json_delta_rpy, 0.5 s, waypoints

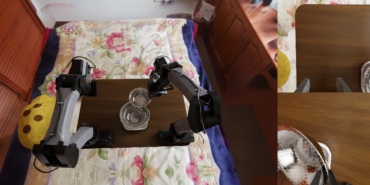R 205 -91 129, -5 38 -92, 5 -92 -38, 10. L 199 223 203, 38 0 -93, 1 -100 0, 40. Camera -195 -5 890, 48 -2 -87, -3 -100 1

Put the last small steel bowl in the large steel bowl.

{"right": {"position": {"x": -80.0, "y": 32.6, "z": -4.5}, "rotation": {"roll": -4.2, "pitch": -0.6, "yaw": -3.6}, "grip": 0.00}, "left": {"position": {"x": -0.1, "y": 0.0, "z": 0.0}, "grip": 0.45}}
